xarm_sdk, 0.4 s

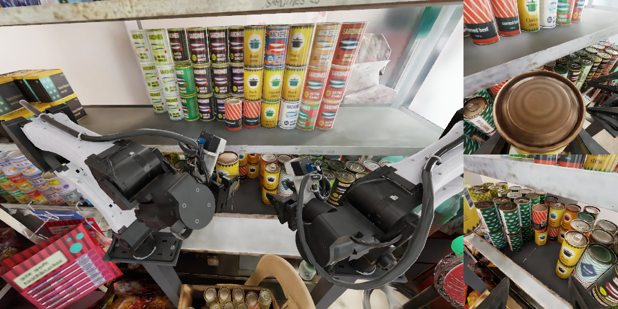R 64 -80 226, 80 53 -28, 56 -83 4, 60. L 61 51 281, 80 -54 -28, -56 -83 0, 53. Camera -245 5 570, 79 8 -60, 8 -100 -4
right.set_servo_cartesian([64.0, -80.0, 225.9, 172.6, -73.5, 41.2])
right.set_gripper_position(556)
left.set_servo_cartesian([61.3, 50.7, 280.8, -179.8, -73.7, -34.2])
left.set_gripper_position(487)

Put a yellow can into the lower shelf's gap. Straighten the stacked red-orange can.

right.set_servo_cartesian([63.8, -80.9, 233.4, 176.7, -75.7, 36.6])
right.set_gripper_position(554)
left.set_servo_cartesian([68.5, 52.6, 224.4, -177.8, -76.5, -30.7])
left.set_gripper_position(369)
